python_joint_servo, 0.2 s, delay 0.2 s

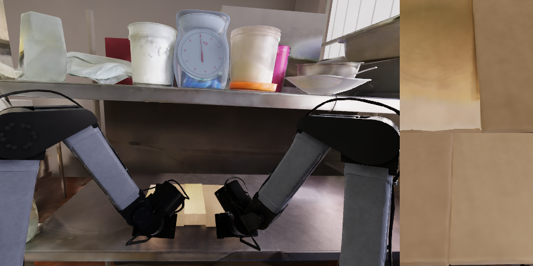R joints 42 96 30 18 33 27, 313 -149 17, 77 -4 -64, 0 -100 6, 76. L joints -51 103 40 8 -38 -36, 313 98 18, 77 4 -64, -1 -100 -8, 76. Camera -235 0 441, 98 -5 -20, -4 -100 4
right.servo_j([0.727, 1.681, 0.525, 0.307, 0.575, 0.467])
right.gripper.move(0.076)
left.servo_j([-0.890, 1.790, 0.701, 0.137, -0.666, -0.636])
left.gripper.move(0.076)

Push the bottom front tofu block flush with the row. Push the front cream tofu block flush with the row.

right.servo_j([0.697, 1.736, 0.602, 0.397, 0.550, 0.444])
left.servo_j([-0.884, 1.802, 0.743, 0.219, -0.678, -0.649])
